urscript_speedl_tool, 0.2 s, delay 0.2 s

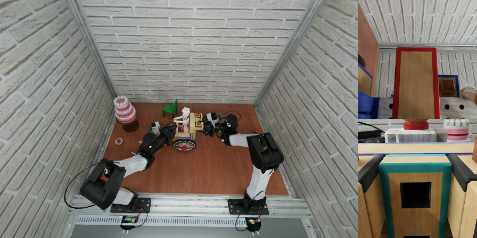R 115 689 487, -100 -2 2, 2 0 100, 31. L -11 676 465, 68 1 73, 0 -100 1, 31. Camera 889, 1 79 62, 100 -1 0

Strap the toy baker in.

speedl(in_tool([0.000, 0.000, 0.000, 0.00, 0.00, 0.00]), a=5) # right
rq_move(255) # right
speedl(in_tool([0.001, 0.002, 0.001, 0.00, 0.00, 0.00]), a=5) # left
rq_move(255) # left
